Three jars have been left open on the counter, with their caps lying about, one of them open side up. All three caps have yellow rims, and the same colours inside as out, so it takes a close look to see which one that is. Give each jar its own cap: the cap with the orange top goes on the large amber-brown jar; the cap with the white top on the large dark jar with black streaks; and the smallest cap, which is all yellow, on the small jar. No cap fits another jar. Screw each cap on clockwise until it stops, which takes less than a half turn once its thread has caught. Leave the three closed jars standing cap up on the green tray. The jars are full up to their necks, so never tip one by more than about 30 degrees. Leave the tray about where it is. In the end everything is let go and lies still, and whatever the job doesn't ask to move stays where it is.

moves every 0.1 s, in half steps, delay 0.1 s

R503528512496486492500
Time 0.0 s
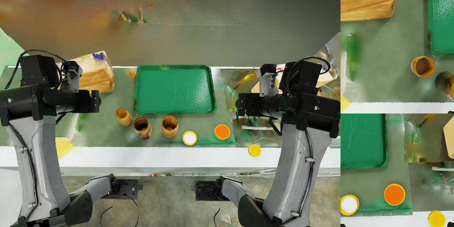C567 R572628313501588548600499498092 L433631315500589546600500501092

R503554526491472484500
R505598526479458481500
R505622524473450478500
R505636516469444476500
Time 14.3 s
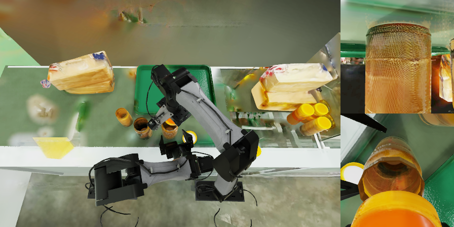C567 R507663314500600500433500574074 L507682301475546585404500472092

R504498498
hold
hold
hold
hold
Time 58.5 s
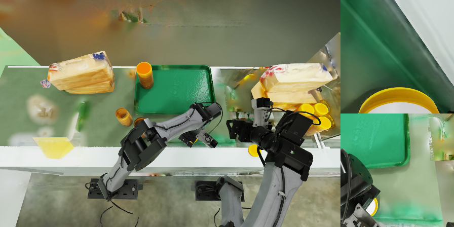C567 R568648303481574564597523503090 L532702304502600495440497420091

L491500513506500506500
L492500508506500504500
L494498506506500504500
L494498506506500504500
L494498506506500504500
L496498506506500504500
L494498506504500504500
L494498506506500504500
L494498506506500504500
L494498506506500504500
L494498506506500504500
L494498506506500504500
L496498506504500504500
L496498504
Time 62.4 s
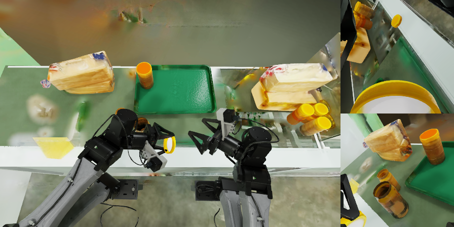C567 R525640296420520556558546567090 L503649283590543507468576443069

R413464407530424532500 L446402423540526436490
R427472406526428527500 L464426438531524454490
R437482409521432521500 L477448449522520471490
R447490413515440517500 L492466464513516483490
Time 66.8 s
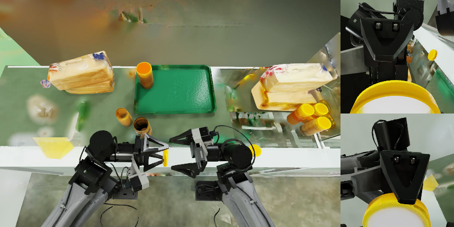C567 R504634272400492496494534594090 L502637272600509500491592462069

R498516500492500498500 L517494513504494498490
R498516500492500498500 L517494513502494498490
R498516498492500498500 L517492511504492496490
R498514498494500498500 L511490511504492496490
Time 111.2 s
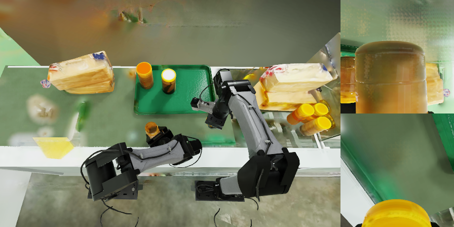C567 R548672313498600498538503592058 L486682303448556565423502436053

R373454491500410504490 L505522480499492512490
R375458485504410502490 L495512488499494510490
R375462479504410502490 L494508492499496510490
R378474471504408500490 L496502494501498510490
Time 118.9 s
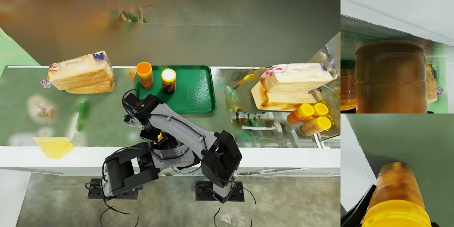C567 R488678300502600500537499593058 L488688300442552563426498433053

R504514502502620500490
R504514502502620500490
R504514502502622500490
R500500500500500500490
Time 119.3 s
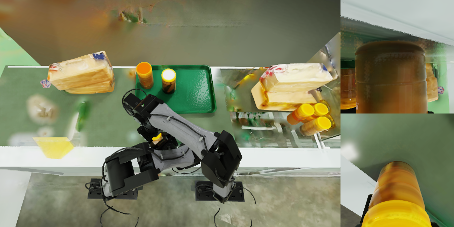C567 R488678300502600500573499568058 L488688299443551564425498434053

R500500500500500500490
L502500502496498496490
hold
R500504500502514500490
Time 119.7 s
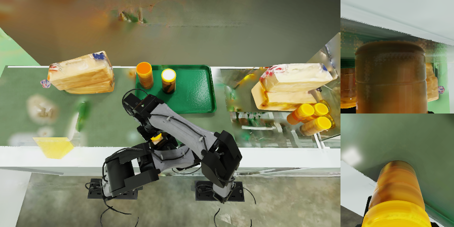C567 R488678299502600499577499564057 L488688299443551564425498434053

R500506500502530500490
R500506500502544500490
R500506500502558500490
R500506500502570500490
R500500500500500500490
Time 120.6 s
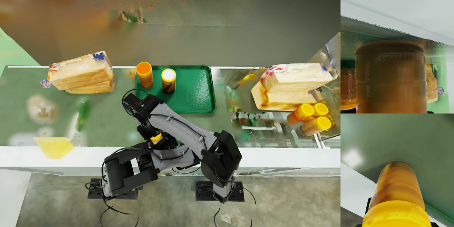C567 R488678300501600500579499561057 L487688299443552563425498434053

R502498498500484500490
R502496498500464500490
R502490498500446500490
R504484498500432498490
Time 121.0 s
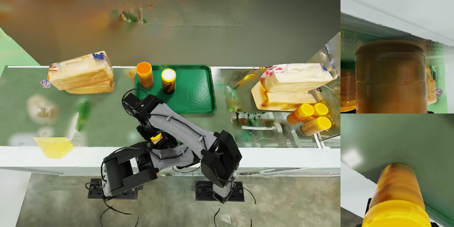C567 R488678300501600500576499565057 L487688300442554561426498432053

R504478498500440498490
R506474498500452498490 L504500500504504502490
R506474498500468500490 L504500502504504502490
R506474498502476500490 L504500502504504502490
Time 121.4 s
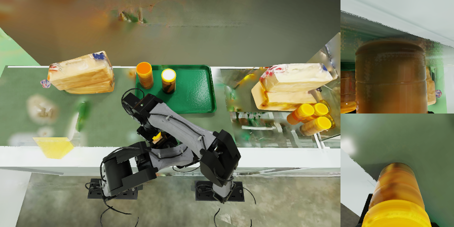C567 R487678300501600499562500578057 L487688299442555560427498432053

R506474498502480500490 L506500502504504502490
R506474498502484500490 L506500502504504502490
R506474498502486500490 L506500502506504502490
R506474498502486500490 L506500502506504502490
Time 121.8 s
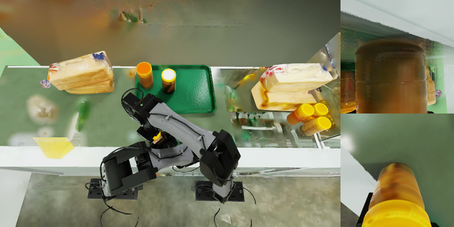C567 R487678300502600499559500581057 L487688299442555560427497432053

R506474498502488500490 L506500502504504502490
R506474498502488500490 L504502502504504502490
R504490498502508500490 L504500502504504502490
R502506498504530500490 L506500502506504502490
R502506498504544500490 L506500502506504502490
R502504498504558500490 L506500502506504502490
R500500500500500500490 L504500502506504500490
R500500500500500500490 L504500502506504502490
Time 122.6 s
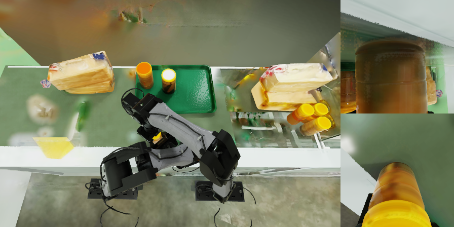C567 R488678300502600499563499578057 L487688299442555561426497433053

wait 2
R498502500502514502490
R498506500504530502490
R498506500504544502490
R498506500504558502490
R498506500504570502490
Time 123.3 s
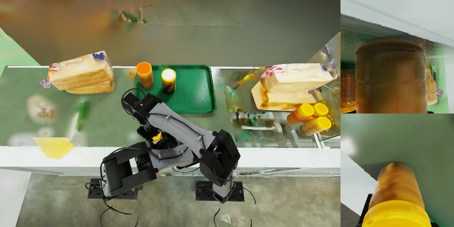C567 R488678300503600499566499575057 L487688299443554561426497433053

R498506500504576502490
R496506500504584502490
R500500500500500500490
R500500500500500500490
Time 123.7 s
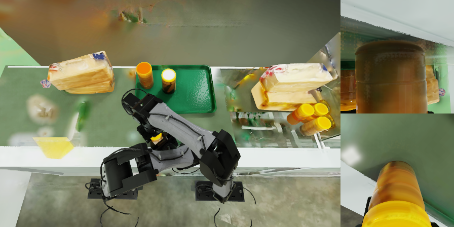C567 R488678299503600499578498562057 L488688299444553563425498434053

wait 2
R498502500502514502490
R498506500504528504490
R498506500504542504490
R498506500504556504490
R498506500504568504490
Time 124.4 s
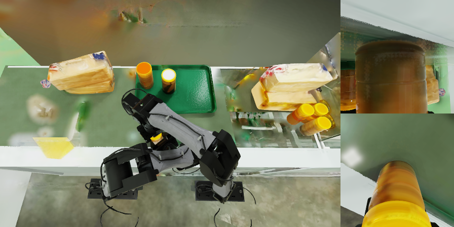C567 R489678299503600499580498560057 L488688299444553563425498434053

R498506500504576504490
R500500500500500500490
R500500500500500500490
hold
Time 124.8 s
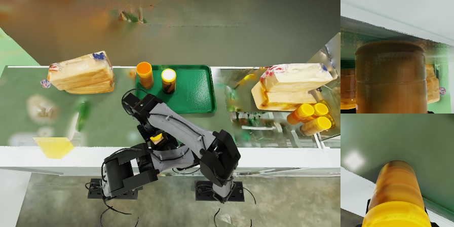C567 R489678300504600499584498554057 L488688299444552564424498435053

hold
hold
R502500500500502500514
R504500502500500500509
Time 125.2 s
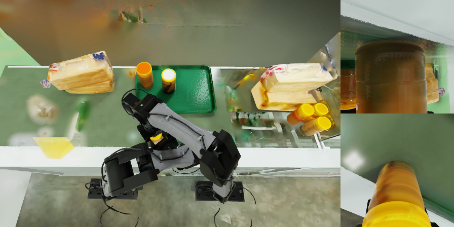C567 R489678300504600499584498555057 L488688299443553563425499434053

R504500502500500500508
hold
R512482495498502496500
R519462489496500494500
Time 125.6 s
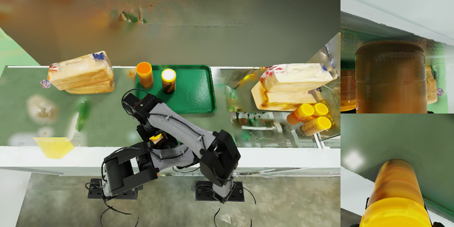C567 R489678299504600499583497555066 L488688300443553562426498433053

R526428493498500502500
R530404500503498512500
R562408499501500516500
R592410497499502518500
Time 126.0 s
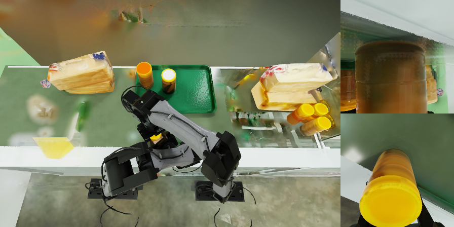C567 R491671299505600498583497556066 L488688300443553562426498433053

R622420499499508518500
R636438496497510516500
R640456498497510514500
R640466500499510514500
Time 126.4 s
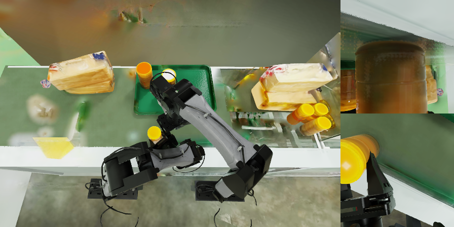C567 R511659302498600499587502549066 L488688300443553562426498433053

R638472500503510514510 L496478504502502504490
R636476498507510514510 L494454508506506508490
R632478503513510513512 L496436508506506508490
R631480507519512513507 L497416510506506506490
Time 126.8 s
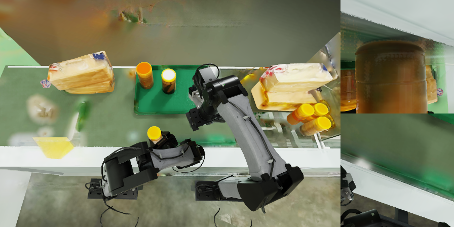C567 R533656304495600501592504538075 L488688300442553562426498433053

R631482517527512513511 L514394527508508504490
R634482529535512510508 L531376546512510499490
R636482530539512508507 L555372581514514497490
R638482528540512504500 L564374607516516499490
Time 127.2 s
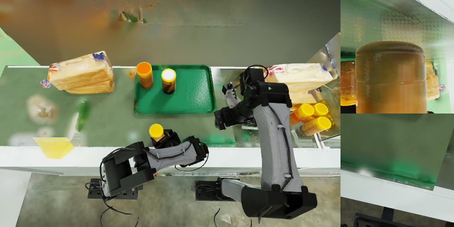C567 R562653305493599509598505522089 L491681301443555561425497433053

R644486524540512502500 L573390630516520503490
R647488522540512500500 L580410640519524511490
R641486518540512496500 L584436645519528517490
R635484516538512492500 L593444651521528513490
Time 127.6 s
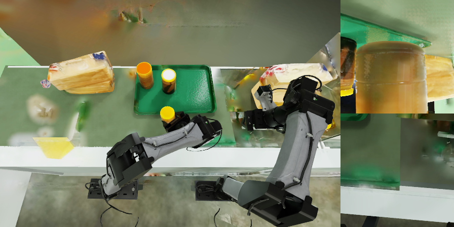C567 R584652304495598520600504508091 L502671315449559563423501436053

R599484522532506492500 L597450655524528507490
R570480526530500492500 L599452657526528503490
R531478524522498493500 L586474639526524503490
R507482516516498495500 L577496626524522503490
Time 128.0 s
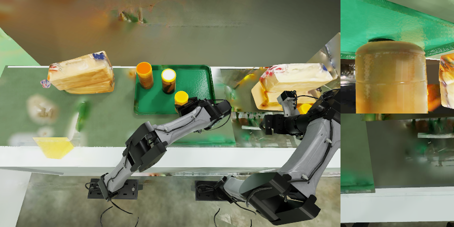C567 R602653301499596527600502497091 L518674337456559568415497448053

R503484516514500497500 L553508591522514503490
R503484516514500497500 L538510568522510501490
R503484516514500497500 L525498549522504497490
R503484516514500497500 L520490539522502493490
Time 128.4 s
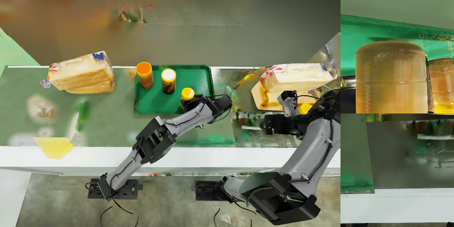C567 R602653302499596528600502498091 L525685346460559570411491456053

R503484516514500497500 L512494533522498493490
R503484516514500497500 L508502530520498493490
R505484514512500495500 L505504526518498493490
R505486510510500495500 L503506524514498495490
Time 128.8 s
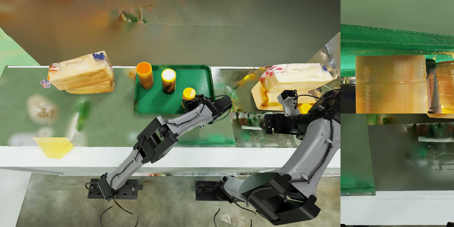C567 R602653303498595530600503498091 L526687348461557573410493457053

R504488506508500496500 L503506520510498493490
R504488506508500496500 L503504516506498494490
R504488506506500496500 L503504516506498494490
R504488504506500496500 L503504516506498494490
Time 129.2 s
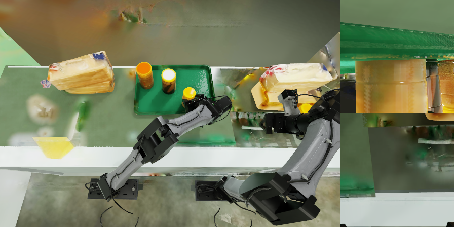C567 R602652303498595531600502498091 L527687349461555574410494457053

R504488504506500496500 L503504516506498494490
R504490504506500496500 L503504516506498494490
R504488504506500496500 L503504516506498494490
R504490504506500496500 L503504516506498494490
R504490504506500496500 L501504514506498496490
R504490504506500496500 L501504512
R504490504506500496500 L500504508
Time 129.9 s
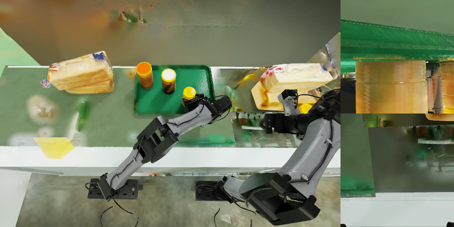C567 R602652303498595531600502498091 L527687349462554575410496456053

R504490504506500496500 L498504506
R504490504506500496500 L498504504
R504494504 L498504504
R502496502 L498504504
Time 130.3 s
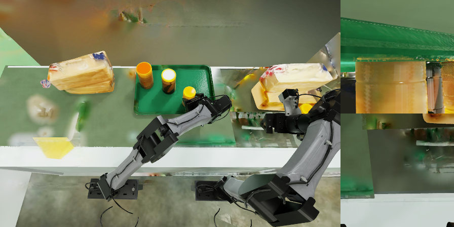C567 R602651303500595532600501498091 L527687350462554575410497456053

L498504504
L498504504
L498504504
L498504504
L498504504
L498502504
L498502502
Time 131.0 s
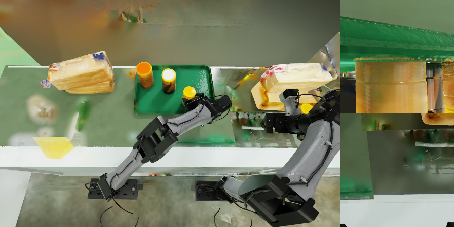C567 R602651303500594533600501498091 L527687350462554575410498456053

hold
L498502502
L496500504500500500526
L496498506500500500526
L496498506500500500523
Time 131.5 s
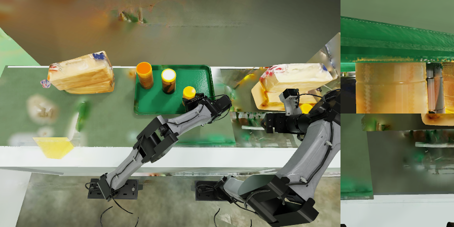C567 R602651303500594533600500498091 L527687350462554575410498456054

L500490504
L505446484
L504410466502504498500
L513392451504508496500
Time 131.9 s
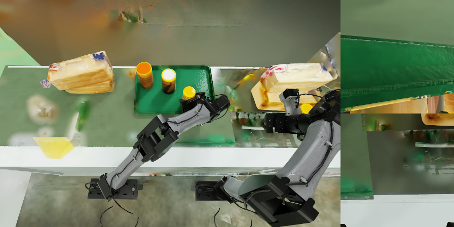C567 R602651303500594533600500498091 L526690351461555574410496456077

L518376437504510494500
L526358428505510484500
L524352425505510478500
L487348441502500468500
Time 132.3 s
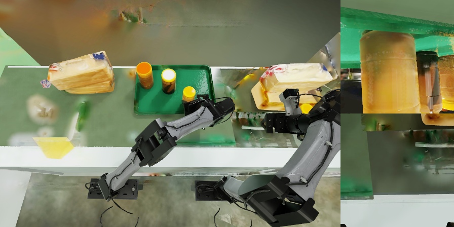C567 R602651303500594533600500498091 L528683345464556575409495460077

L449344455502490460500
L406352475500478456500
L375362491497468454500
L350388504496460456507
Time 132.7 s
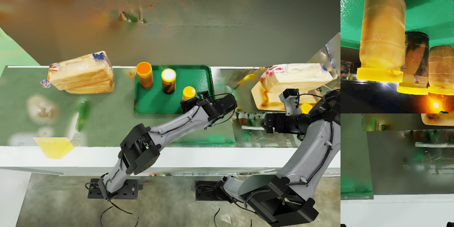C567 R602651303500594533600500498091 L526667339472561574409508459077

L342412507494456458507
L340434499496454460507
L343444493498454462500
L349450484502454460505
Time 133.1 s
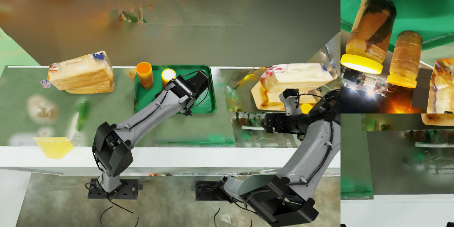C567 R602651303500594533600500498091 L497657344466570563426521436086

L355450482508452456500
L359454480513450453500
L365456484517450453500
L367462479519448455500
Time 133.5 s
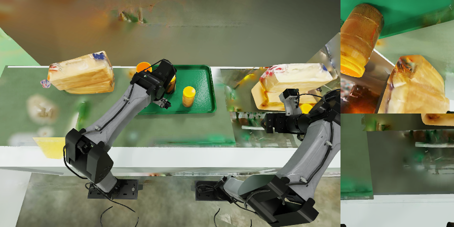C567 R602651303500594533600500498091 L473657343461577551446527420089

L366468475522448459500
L376476467522450465500
L386478464522452471500
L426472474521466477500
